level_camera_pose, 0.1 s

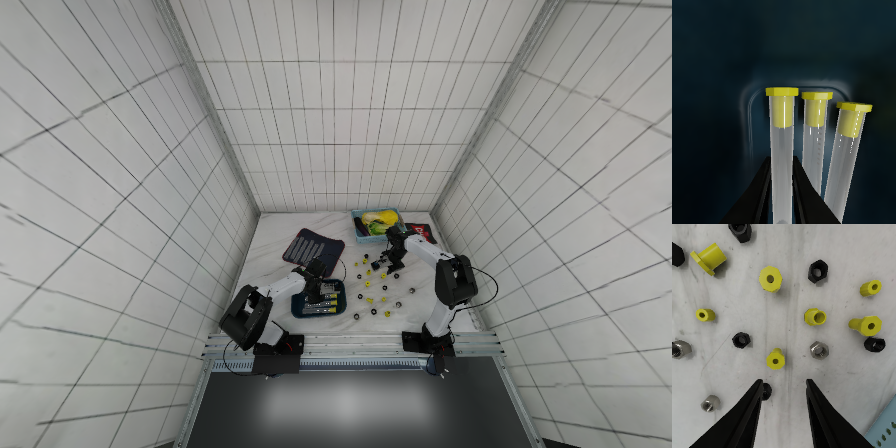R 241 855 432, -21 98 -7, -40 -2 92, 44. L -69 896 313, 29 96 2, 10 -1 -99, 18. Camera 923, 0 76 64, 100 0 0
R560714358479598493460498592044 L483724328529596502510499401018

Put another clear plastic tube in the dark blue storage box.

R561714356477597489461502592043 L482725328527596502511499401005
